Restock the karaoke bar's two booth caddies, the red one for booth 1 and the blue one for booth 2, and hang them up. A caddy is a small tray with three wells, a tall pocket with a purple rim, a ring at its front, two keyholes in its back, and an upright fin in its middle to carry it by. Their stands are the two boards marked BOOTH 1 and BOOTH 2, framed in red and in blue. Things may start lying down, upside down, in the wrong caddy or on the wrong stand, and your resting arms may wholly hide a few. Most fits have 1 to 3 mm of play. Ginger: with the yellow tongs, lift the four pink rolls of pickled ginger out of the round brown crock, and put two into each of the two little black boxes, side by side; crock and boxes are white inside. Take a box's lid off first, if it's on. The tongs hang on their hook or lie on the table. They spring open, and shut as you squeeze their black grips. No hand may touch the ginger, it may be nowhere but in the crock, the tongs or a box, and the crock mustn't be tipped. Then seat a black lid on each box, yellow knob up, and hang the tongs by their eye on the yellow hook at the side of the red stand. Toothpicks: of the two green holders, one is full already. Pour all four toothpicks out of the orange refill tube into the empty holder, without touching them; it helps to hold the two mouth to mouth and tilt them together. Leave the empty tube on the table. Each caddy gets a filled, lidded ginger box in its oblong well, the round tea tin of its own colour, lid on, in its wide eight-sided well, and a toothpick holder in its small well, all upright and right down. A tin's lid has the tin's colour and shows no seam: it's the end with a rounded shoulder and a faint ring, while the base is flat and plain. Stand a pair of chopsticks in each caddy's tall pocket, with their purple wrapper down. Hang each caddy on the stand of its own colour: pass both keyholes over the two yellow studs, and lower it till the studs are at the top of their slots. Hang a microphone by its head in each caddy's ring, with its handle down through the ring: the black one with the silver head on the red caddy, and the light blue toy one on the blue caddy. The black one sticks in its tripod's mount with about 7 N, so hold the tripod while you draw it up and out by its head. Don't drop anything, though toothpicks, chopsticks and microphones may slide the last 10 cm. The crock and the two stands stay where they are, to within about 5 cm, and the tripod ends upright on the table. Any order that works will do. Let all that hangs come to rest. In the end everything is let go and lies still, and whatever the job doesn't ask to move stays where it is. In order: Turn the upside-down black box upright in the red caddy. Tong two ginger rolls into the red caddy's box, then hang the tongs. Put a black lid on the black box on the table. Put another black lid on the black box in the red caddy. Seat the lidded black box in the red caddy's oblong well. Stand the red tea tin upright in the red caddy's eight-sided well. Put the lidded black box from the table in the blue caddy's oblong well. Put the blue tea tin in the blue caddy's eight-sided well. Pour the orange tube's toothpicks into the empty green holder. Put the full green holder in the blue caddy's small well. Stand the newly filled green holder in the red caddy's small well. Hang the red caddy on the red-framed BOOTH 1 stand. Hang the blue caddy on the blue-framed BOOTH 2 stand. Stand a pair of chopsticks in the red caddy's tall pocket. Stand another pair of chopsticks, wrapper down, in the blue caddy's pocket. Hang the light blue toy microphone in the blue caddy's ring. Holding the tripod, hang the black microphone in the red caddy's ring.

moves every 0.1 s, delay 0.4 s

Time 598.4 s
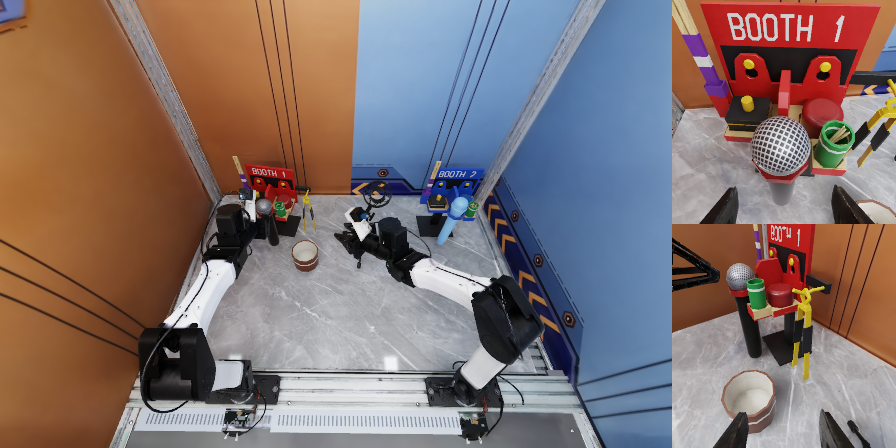C551 R505673380425526561564501577046 L440666391509542590599501490060

R544523480488513490500 L490520456486498501500
R535519484490511492500 L492515465489498501500
R535519483490511493500 L493515465489498500500
R537522482489511493500 L492518464488498500500
R544524478487513492500 L491519457487498500500
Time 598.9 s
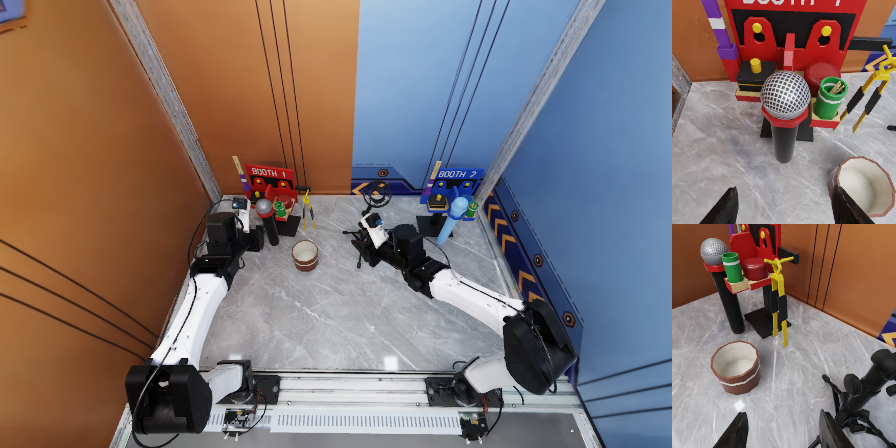C551 R518673373436535568573500568046 L437666378507552585600501492060

R535519483489511494500 L494514467490499500500
R534518482489511494500 L495513471491499500500
R537522481488511493500 L496513473491499500500
R544523477486513492500 L494512470491499500500
R534521482488510494500 L496509477493499500500
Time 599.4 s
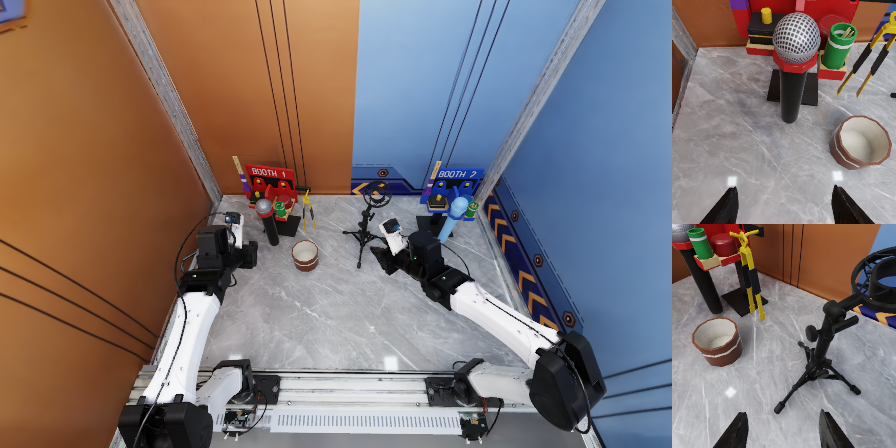C551 R532673367448543573581500558046 L434668364504561579600501495060

R533520481488510494500 L496509479494500500500
R536522479487510494500 L497509481493500499500
R542521476486512494500 L496507479494499499500
R545518474486513495500 L497506480494499499500
R545518473486513495500 L498504482495500500500
